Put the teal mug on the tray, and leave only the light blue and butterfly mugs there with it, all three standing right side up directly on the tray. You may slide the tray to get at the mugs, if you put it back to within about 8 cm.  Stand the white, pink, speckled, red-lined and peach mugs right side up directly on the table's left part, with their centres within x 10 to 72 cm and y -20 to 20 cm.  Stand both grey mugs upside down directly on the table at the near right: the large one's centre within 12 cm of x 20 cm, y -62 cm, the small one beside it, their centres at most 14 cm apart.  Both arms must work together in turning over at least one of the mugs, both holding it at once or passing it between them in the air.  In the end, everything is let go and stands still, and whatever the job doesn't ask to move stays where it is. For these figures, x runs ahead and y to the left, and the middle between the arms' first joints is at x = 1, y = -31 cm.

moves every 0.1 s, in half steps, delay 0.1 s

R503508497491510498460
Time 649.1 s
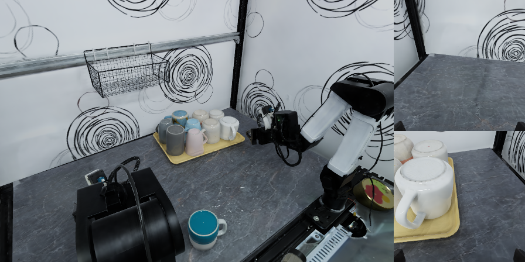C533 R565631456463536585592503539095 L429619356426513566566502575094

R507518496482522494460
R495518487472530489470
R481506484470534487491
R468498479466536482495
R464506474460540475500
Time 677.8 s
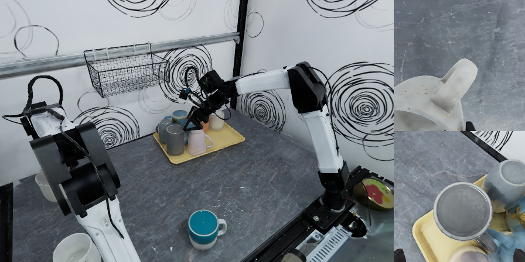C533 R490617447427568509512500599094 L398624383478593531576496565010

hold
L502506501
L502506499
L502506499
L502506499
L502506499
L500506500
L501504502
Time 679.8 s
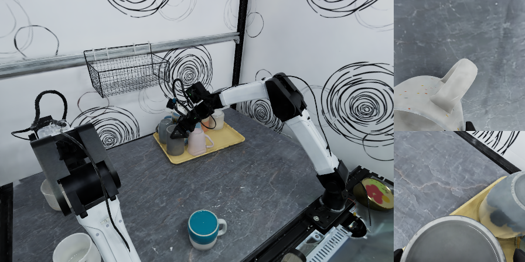C533 R476629451427567511515500599094 L398634383477592532576497565010

R505496495
R506496492
R504496493
R504494493
R505496495499496498460 L500502500498500499521
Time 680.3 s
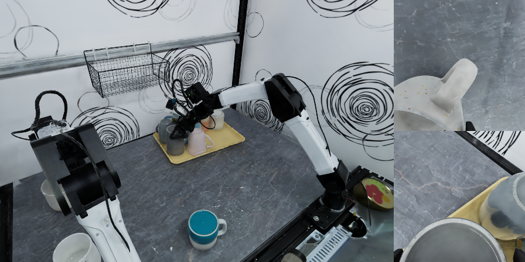C533 R475629451427567510514500599094 L398634383477592531576497565010

R505496495499496498460 L500502500498500499521
R503494497501498498460 L500502500498500499517
R503496497501500498460 L503506497
R501494498500500500460 L505512497
R502494501 L507512494
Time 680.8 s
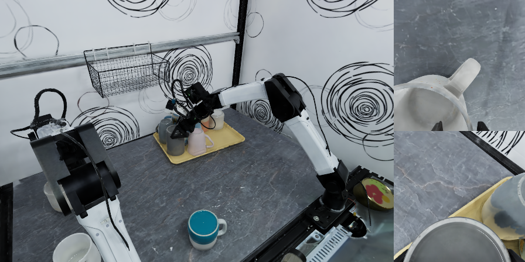C533 R476630451427568509513500599078 L397633384476592532576497565029

R509468496498502499490 L515510486491500490500
R515444488495502497490 L525510477485500483500
R521412478494506493490 L538460486497500474500
R524380473496512493490 L547416498511498464500
R527334460497514495490 L567390518539500444511
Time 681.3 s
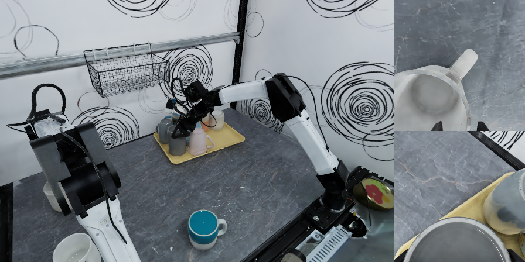C533 R477628450430571508513502599078 L400627383480593530576495565029

R530298447498514499490 L582380530559502427511
R538276438502512508490 L609408538571506415506
R548274438508514514490 L630418553579510415500
R585310453511520520490 L662424559579514415500
R608342472515524525490 L673420562582516417500
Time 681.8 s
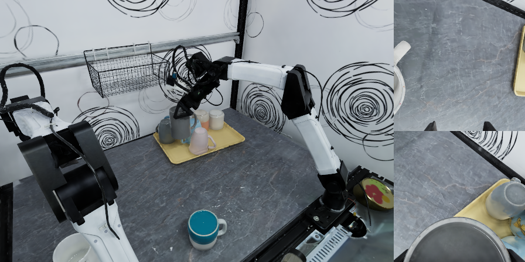C533 R483598441433573510518503598078 L414610387513579560565447555040

R638392474514526523490 L678418555578516420500
R645422477514526521490 L677414545573518423500
R646448483513526519490 L655412532565518433500
R644460483513524519490 L632410523558516444500
R646480464510514514490 L615414511551514451500
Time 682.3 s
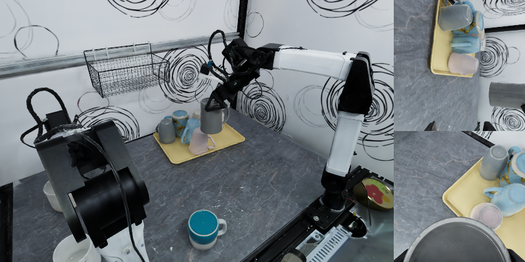C533 R515588430435574519530502595078 L446603393543539581532409527040

R649494445504504509490 L608418503544514455500
R646498441504502509490 L589430502538508463500
R643502440504502509490 L571440504534500471500
R639508447505502511490 L550466503521498478500
R633512449505500511490 L535490501512500484500
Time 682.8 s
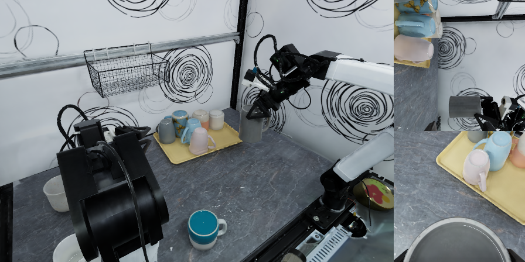C533 R549590419437573526540503591078 L465595394551511585508401508040

R626522467512504513490 L520494497508502492500
R617530480516506514490 L513498493506506498500
R590558520524508512490 L509502494504506499500
R566578553532508510490 L509506494502506499500
R535598563524510506490 L509506494502506499500
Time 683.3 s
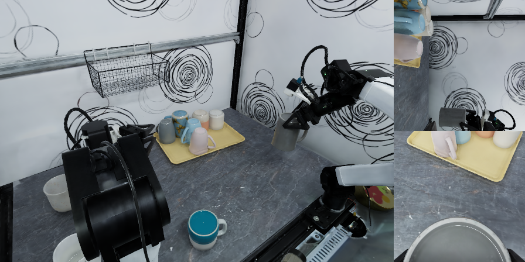C533 R579599417441569541557500582078 L467593395551506586504400505040

R523598566518516504490 L509506494502506499500
R505576552520508505490 L511506493502506499500
R496564540518502506490 L509506494
R492548531516498504490 L507508494
R492538525514496505490 L503508497
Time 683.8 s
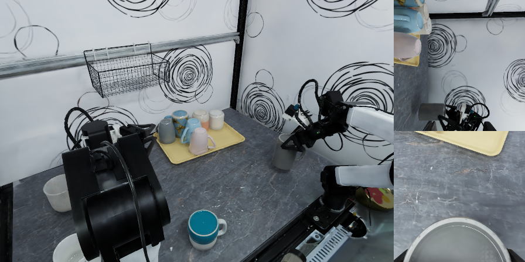C533 R583622420443570543562501579078 L468593394553505585505400503040

R492528525514498505490 L502506499
R491526521512498505490 L500506500
R491524515510498506490 L498506501
R491522513507498504490 L498506501
R492508510507498504490 L499504502
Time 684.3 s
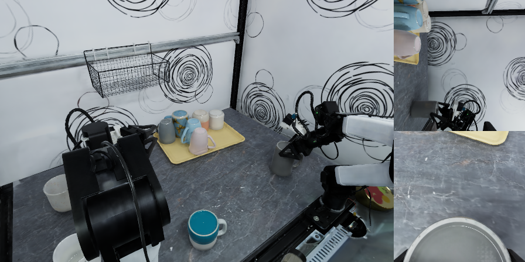C533 R583630421443570544562501579078 L469593394553505584505400503040

R493500506505498505490 L501506502
R493500504503498505517 L499504502
R493500504503498505517 L499504502
R492500502503498505515
R494502500
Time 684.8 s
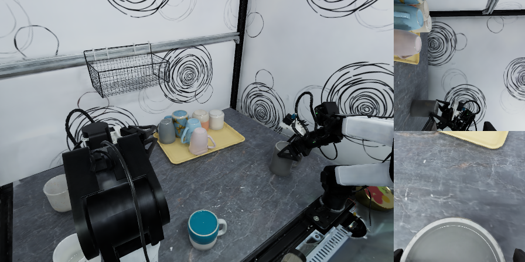C533 R583630422443568545561499579094 L469593394553505584504400503040

R494504500
R495506497
R495496481495494503500
R497482464488490503500
R509450463488496501500
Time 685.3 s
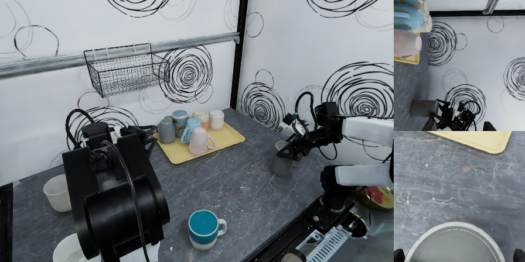C533 R582630422440567545560500580094 L469593394553505584504400503040

R523418471489506497500
R506410500486518485492
R482422519476526473492
R423442545478518471495
R391452572486518471500
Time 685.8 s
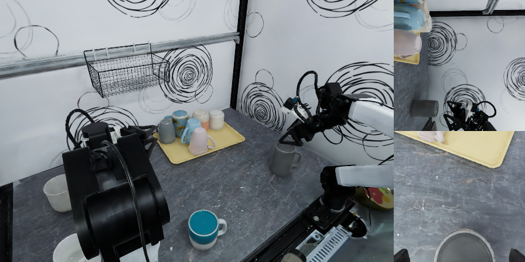C533 R578613421443571541559500581087 L469593394553505584504400503040

R373476576490514470500
R367482578495512472500
R378498565492510469500
R387506550489506466500
R385510551489506468500
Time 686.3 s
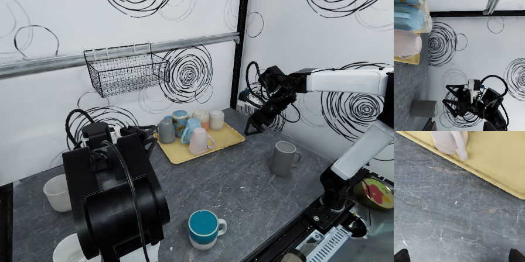C533 R548612430455586525553502585086 L469594394553505585504400503040

R383516551490504470500
R380518556494504477500
R379520558499504480500
R394522554500506485500
R407522549503506487500
